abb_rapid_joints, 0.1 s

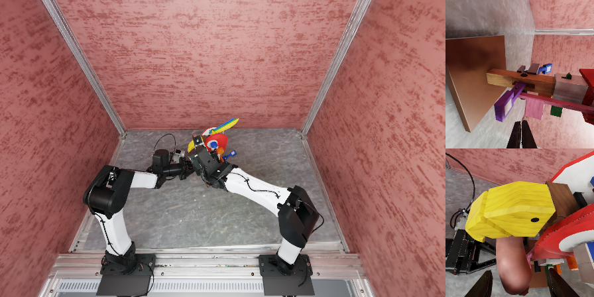R joints 51 98 81 -21 28 12, 366 21 235, 81 22 -55, 36 -92 16, 52. L joints -14 111 51 34 49 -70, 403 64 109, 36 -88 -30, 12 -28 95, 0. Camera -124 -60 889, 64 0 -77, 0 -100 0
T_ROB_R: MoveAbsJ [50.6,98.4,80.8,-21.3,28.4,11.5], vmax, fine, tool0;
T_ROB_R: g_MoveTo 52.0;
T_ROB_L: MoveAbsJ [-13.9,111.2,50.7,33.9,49.2,-69.5], vmax, fine, tool0;
T_ROB_L: g_MoveTo 0.0;

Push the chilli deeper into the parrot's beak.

T_ROB_R: MoveAbsJ [50.3,99.5,80.8,-18.5,26.8,10.5], vmax, fine, tool0;
T_ROB_R: g_MoveTo 51.7;
